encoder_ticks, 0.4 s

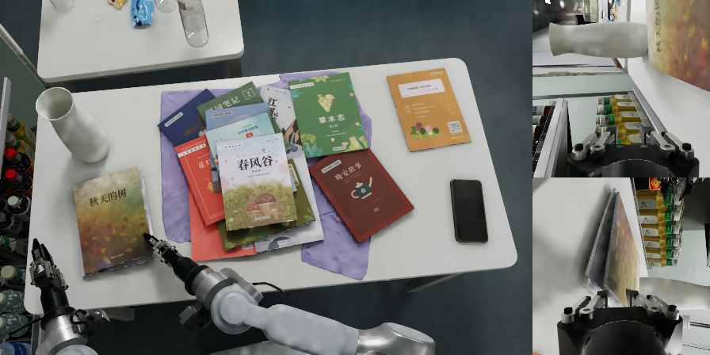R joints -42 81 -32 96 -74 -23 -28, 479 216 43, 71 59 -38, 29 25 92, 26. L joints 90 -45 -32 -112 47 31 0, 497 443 104, 94 27 -21, -21 -4 -98, 30. Camera 185 -4 1133, 33 -7 -94, -20 -98 0
1566,2966,1689,3135,1207,1781,1728,26,3071,1536,1683,769,2580,2405,2048,30

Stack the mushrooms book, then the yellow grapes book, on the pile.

1559,2851,1733,3282,1244,1793,1634,26,2958,1318,1831,670,2952,2522,2361,30
